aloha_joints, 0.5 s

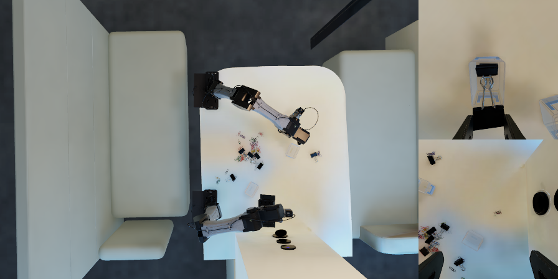R joints 16 77 99 -85 8 14, 269 -256 306, 47 -1 -88, 0 -100 2, 92. L joints -30 118 103 -73 -10 -79, 365 131 100, 11 13 -98, 76 -65 0, 33. Camera -43 46 2005, 2 0 -100, 100 1 2
[-0.529, 2.068, 1.800, -1.271, -0.175, -1.383, 0.36, 0.288, 1.344, 1.727, -1.485, 0.147, 0.246, 1.00]

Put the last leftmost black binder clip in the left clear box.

[-0.508, 2.067, 1.675, -1.146, -0.167, -1.289, 0.25, 0.288, 1.344, 1.727, -1.485, 0.147, 0.246, 1.00]
